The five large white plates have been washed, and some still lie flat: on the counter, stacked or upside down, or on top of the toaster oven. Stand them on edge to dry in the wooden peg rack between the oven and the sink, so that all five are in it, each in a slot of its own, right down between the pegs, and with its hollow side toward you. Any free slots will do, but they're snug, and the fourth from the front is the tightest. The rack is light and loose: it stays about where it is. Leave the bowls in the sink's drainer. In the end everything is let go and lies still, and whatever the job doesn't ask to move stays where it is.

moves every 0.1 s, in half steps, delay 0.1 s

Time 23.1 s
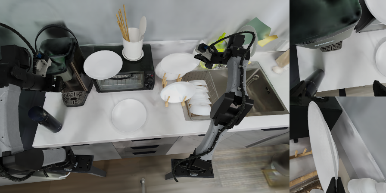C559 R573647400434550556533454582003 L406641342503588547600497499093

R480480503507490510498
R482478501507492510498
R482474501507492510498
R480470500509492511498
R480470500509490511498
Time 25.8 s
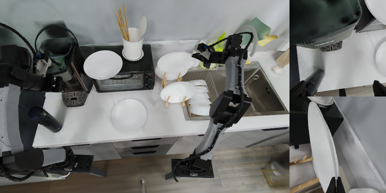C559 R569647401427544553531453583003 L406641342503588547600497499093

R501552510497494503498
R501556510497494503498
R503562511496496501498
R501566513493496501498
R500570511490496501498
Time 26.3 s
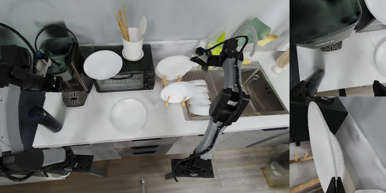C559 R570656403426545550530457585003 L406641342503588547600497499093

R500570511489496500498
R500570508489496500498
R501568507487498499498
R501560504487498499498
R501554504489498497498
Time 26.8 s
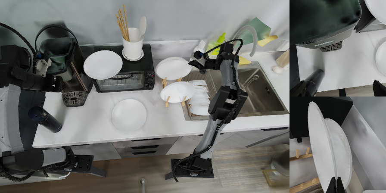C559 R570665404425547547530462587003 L406641342503588547600497499093

R500550503489498497498
R500546503490498496498
R499544504490498496498
R499536501491498494498
R497534503491498494498
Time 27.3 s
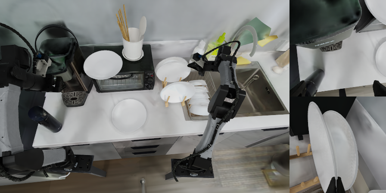C559 R570671405425548545530465589003 L406641342503588547600497499093

R497532503493498496498
R497530503493498496498
R497526503493498496498
R496522501494498494498
R496518501496498496498
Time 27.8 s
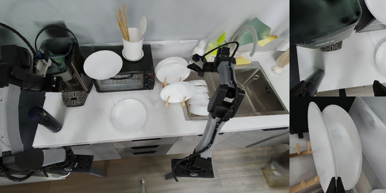C559 R571673405425549544530467589003 L406641342503588547600497499093

R496518501496498496498
R496516501496498496498
R497516500496498496498
R499516499
R501516499
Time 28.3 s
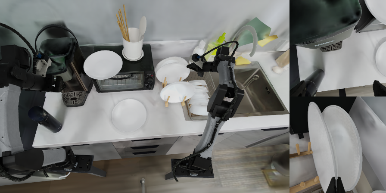C559 R570673405425550543529467590003 L406641342503588547600497499093

R501516499
R501516499
R501516499
R501516499
R501516499
R503514500
R503514500
R503514500
R503514500
R503514500
R503512500
R503512500
R503512500
R503512500
R503512500
R501512499
R501510499
R501510499
R501510499
R501510499
R501510499
R501510499
R501510499
R501510499
R501510499
R501508499
R501508499496502499520
R501508499497502500520
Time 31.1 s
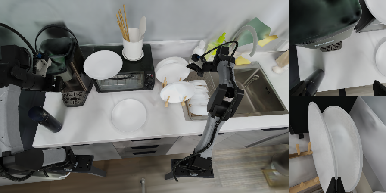C559 R570674406425550543529467590006 L406641342503588547600497499093

R506500494499502501514
R507460493506500506500
R518424490513498507500
R530410484513500507500
R534392472510502510500
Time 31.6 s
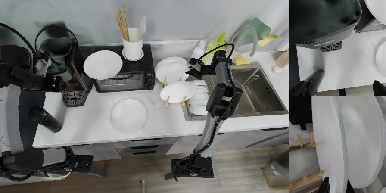C559 R571681404427556539528471592022 L406641342503588547600497499093

R537384457504506513500
R521370439494510517500
R501352428490514521500
R490356442499512518500
R487366459507510516500
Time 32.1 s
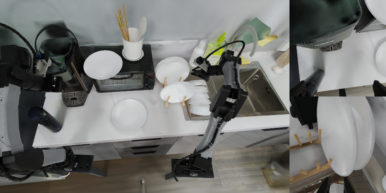C559 R577675397428558538533481593022 L406641342503588547600497499093

R476372445499516518500
R466376427485522524500
R459370414480526526500
R470374439492522520500
R466382438492522520500
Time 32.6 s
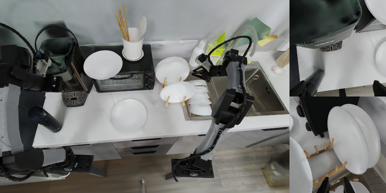C559 R573665387428558538543494590022 L406641342503588547600497499093

R467402445492520520500
R459412431485522521500
R453406425485524521500
R456406434490522518500
R453410431490524518500
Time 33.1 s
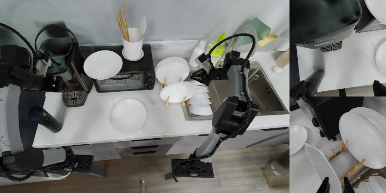C559 R568659375428559537553512584022 L406641342503588547600497499093

R452422429489526520500
R454432435489524520500
R453438437489526520500
R450444437489528520500
R456450442490526518500
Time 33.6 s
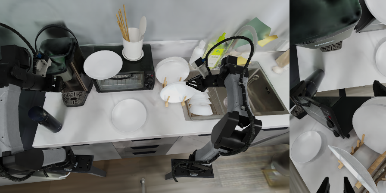C559 R559657361429561536562529572022 L406641342503588547600497499093

R455452444490526518500
R455460446492528520500
R455466449492526520500
R453472451492526520500
R453474456492528520500
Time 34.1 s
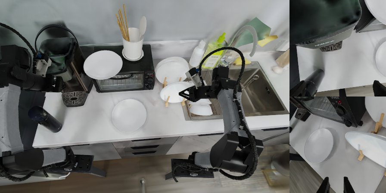C559 R550661348431564534569545556022 L406641342503588547600497499093

R456478459492526520500
R455482463490526521500
R453486468492528523500
R456488470492526523500
R455492475493526524500
